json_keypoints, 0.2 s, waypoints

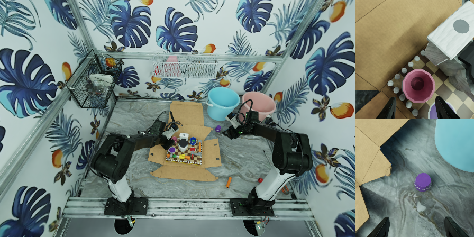R 426 -263 79, 49 45 -74, 63 -77 -5, 69. L 352 104 59, 40 -47 -79, -76 -65 1, 49. Camera -135 84 854, 64 -2 -76, 0 -100 3
{"right": {"points": [366.4, -317.1, 168.5, 397.4, -228.5, 81.4, 453.8, -297.5, 77.1]}, "left": {"points": [303.9, 160.5, 153.4, 325.4, 81.5, 59.1, 377.7, 126.7, 58.5]}}

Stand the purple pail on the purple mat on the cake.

{"right": {"points": [380.3, -318.1, 159.2, 412.7, -224.7, 77.8, 473.2, -290.6, 75.4]}, "left": {"points": [299.4, 164.6, 172.6, 321.8, 82.9, 80.8, 375.1, 127.2, 80.5]}}
